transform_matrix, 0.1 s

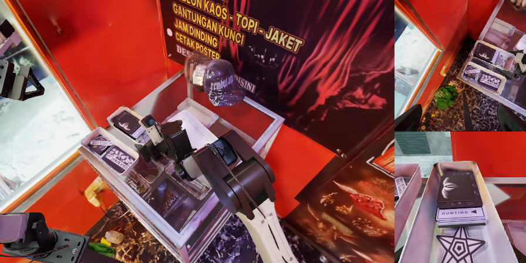R 373 147 239, 44 81 -39, 88 -48 -1, 91. L 271 352 546, 48 -1 -88, -2 -100 1, 92. Camera -22 -103 928, 55 10 -83, 19 -98 0
right matrix: 0.196 0.878 0.437 0.373 0.335 -0.479 0.811 0.147 0.922 -0.013 -0.388 0.239; gripper: 0.091
left matrix: 0.876 -0.016 0.482 0.271 -0.011 -1.000 -0.012 0.352 0.482 0.005 -0.876 0.546; gripper: 0.092

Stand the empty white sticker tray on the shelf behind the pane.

right matrix: 0.180 0.881 0.437 0.369 0.325 -0.473 0.819 0.142 0.928 -0.005 -0.371 0.271; gripper: 0.092
left matrix: 0.876 -0.016 0.481 0.271 -0.011 -1.000 -0.013 0.352 0.481 0.006 -0.877 0.546
